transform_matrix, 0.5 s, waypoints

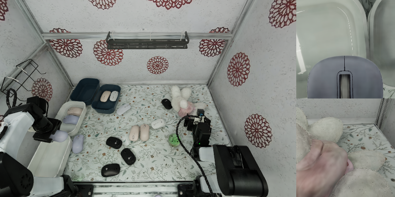R 361 -346 123, 95 -18 -24, -17 -98 7, 91. L 240 420 151, 7 16 -99, 99 -13 5, 59. Camera -59 -62 796, 64 0 -77, -1 -100 0
right matrix: 0.248 -0.172 0.953 0.361 0.022 -0.983 -0.183 -0.346 0.968 0.066 -0.240 0.123; gripper: 0.091
left matrix: 0.119 0.990 0.072 0.240 0.979 -0.129 0.155 0.420 0.163 0.052 -0.985 0.151; gripper: 0.059

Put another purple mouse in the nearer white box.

right matrix: 0.247 -0.173 0.953 0.361 0.021 -0.983 -0.184 -0.346 0.969 0.066 -0.239 0.123
left matrix: 0.001 0.996 0.089 0.233 0.983 -0.017 0.181 0.456 0.182 0.087 -0.979 0.131; gripper: 0.044
